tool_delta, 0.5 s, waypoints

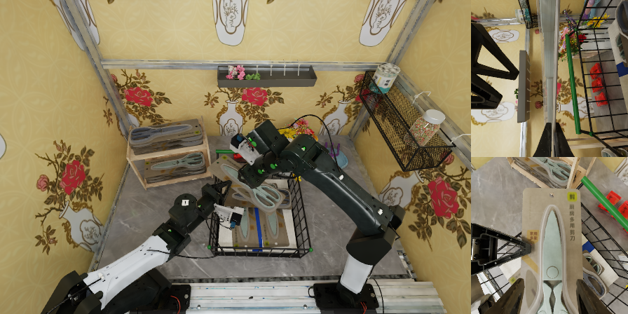R 34 576 414, -43 83 36, 65 1 76, 53. L -24 632 408, 65 5 76, -7 100 -1, 3. Camera 884, 0 77 64, 100 0 0

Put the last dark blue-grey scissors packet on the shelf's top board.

R490521494516504473509 L435525443494476487497
